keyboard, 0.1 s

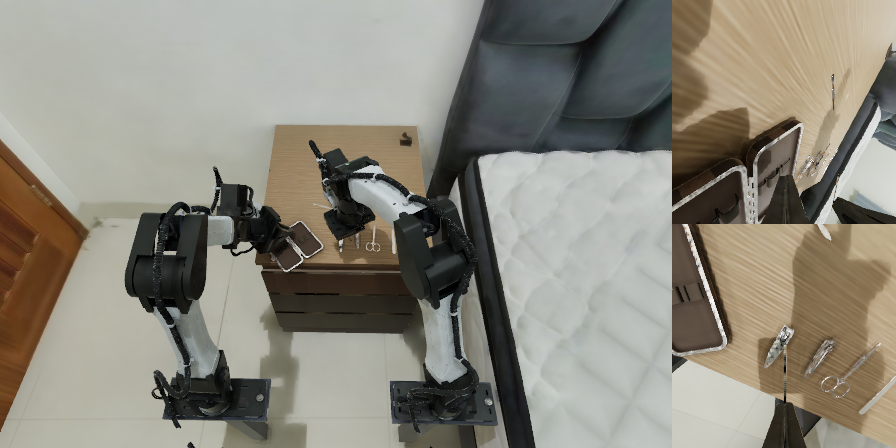R 24 823 523, -3 99 10, 88 -2 47, 1. L -124 858 554, 64 65 40, 46 -75 48, 0. Camera 1374, 0 83 56, 100 0 0

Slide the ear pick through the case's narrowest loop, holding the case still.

R> a10 f3 s2 k1 q2 x1 L> f1
